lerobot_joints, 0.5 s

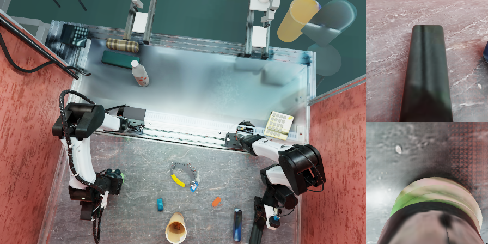R joints 4 92 58 -58 -2 6, 263 -289 58, -2 0 -100, -6 -100 0, 76. L joints 31 105 15 61 35 18, 337 394 27, 91 -12 -41, -14 -99 -2, 42. Camera 123 11 949, -19 -3 -98, -14 99 0
{"right_j1.pos": 4.0, "right_j2.pos": 92.3, "right_j3.pos": 58.3, "right_j4.pos": -57.7, "right_j5.pos": -1.5, "right_j6.pos": 6.4, "right_grip.pos": 81, "left_j1.pos": 30.8, "left_j2.pos": 104.5, "left_j3.pos": 15.2, "left_j4.pos": 60.8, "left_j5.pos": 34.8, "left_j6.pos": 18.3, "left_grip.pos": 45}

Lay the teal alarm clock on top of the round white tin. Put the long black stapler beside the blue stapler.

{"right_j1.pos": 3.9, "right_j2.pos": 92.8, "right_j3.pos": 57.1, "right_j4.pos": -55.5, "right_j5.pos": -1.1, "right_j6.pos": 6.6, "right_grip.pos": 37, "left_j1.pos": 30.4, "left_j2.pos": 104.5, "left_j3.pos": 14.8, "left_j4.pos": 59.5, "left_j5.pos": 34.9, "left_j6.pos": 17.9, "left_grip.pos": 0}
